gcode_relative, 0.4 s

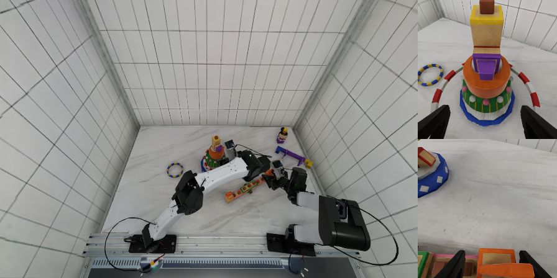R 324 -263 69, 75 43 -50, 49 -87 -1, 56. L 332 -18 214, 77 42 -49, 48 -88 -1, 72. Camera -129 61 893, 65 0 -76, 0 -100 0

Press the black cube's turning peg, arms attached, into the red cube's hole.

T1 G91 G1 X-0.3 Y0.0 Z-0.2 A0.1 B0.3 C-0.2 S16.0
T2 G91 G1 X0.0 Y0.0 Z0.0 A0.0 B0.0 C0.0 S72.5
